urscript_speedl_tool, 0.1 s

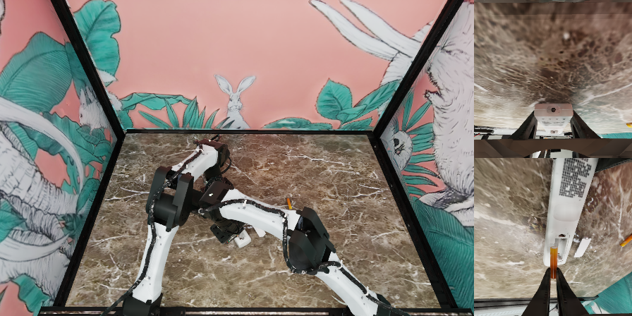R 0 820 352, 24 97 9, 75 -25 61, 9. L -51 864 475, 18 93 -33, 85 2 52, 48. Camera 881, 0 78 63, 100 0 0

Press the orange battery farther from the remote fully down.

speedl(in_tool([-0.001, 0.006, 0.001, 0.00, 0.00, 0.00]), a=5) # right
rq_move(247) # right
speedl(in_tool([0.000, 0.000, 0.000, 0.00, 0.00, 0.00]), a=5) # left
rq_move(171) # left
